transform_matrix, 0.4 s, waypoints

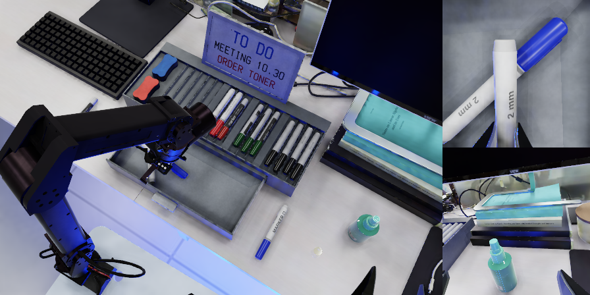R 241 -256 164, 98 19 -8, 18 -97 -17, 88. L 286 272 36, 4 31 -95, 99 -12 0, 14. Camera 25 -26 867, 38 21 -90, 48 -88 0
right matrix: 0.106 0.178 0.978 0.241 -0.155 -0.969 0.193 -0.256 0.982 -0.172 -0.075 0.164; gripper: 0.088
left matrix: 0.111 0.993 0.039 0.286 0.942 -0.118 0.313 0.272 0.316 0.002 -0.949 0.036; gripper: 0.014

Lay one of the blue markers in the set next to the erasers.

right matrix: 0.105 0.178 0.978 0.241 -0.155 -0.969 0.193 -0.256 0.982 -0.172 -0.074 0.165
left matrix: 0.163 0.985 0.053 0.292 0.937 -0.172 0.303 0.270 0.307 0.000 -0.952 0.094; gripper: 0.000
